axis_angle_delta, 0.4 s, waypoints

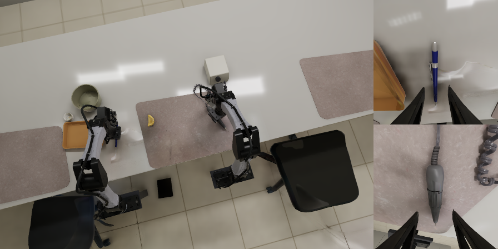R 331 -309 52, -7 0 -100, 40 -92 -3, 61. L 367 262 29, -3 0 -100, -25 -97 1, 39. Camera 74 -56 1243, 21 -6 -98, -25 -97 1

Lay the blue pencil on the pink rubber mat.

right position: -7.0 -9.3 8.2; rotation: -0.02 -0.95 0.30 3.0; gripper: 6.1
left position: 0.1 0.0 -1.4; rotation: -0.01 -0.05 1.00 0.5; gripper: 3.4
